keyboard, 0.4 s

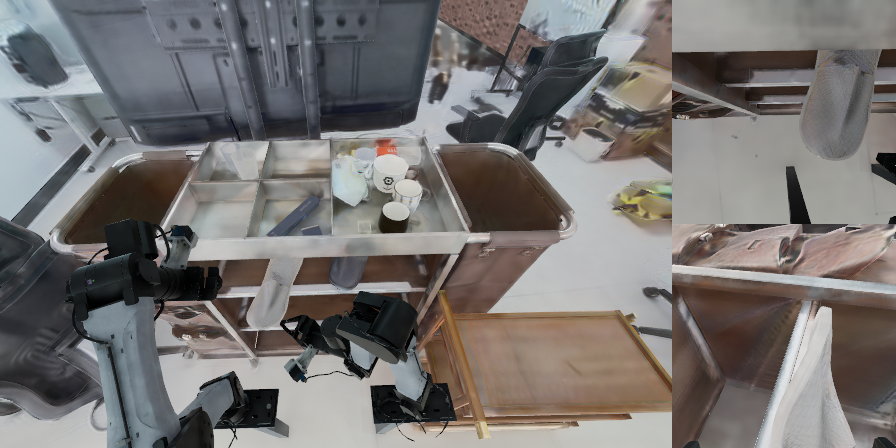R -148 794 288, -89 29 36, -28 -96 7, 78. L -320 532 296, 0 88 48, 100 0 1, 95. Camera 958, -1 75 66, 100 2 0

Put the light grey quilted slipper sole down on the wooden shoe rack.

R> x2
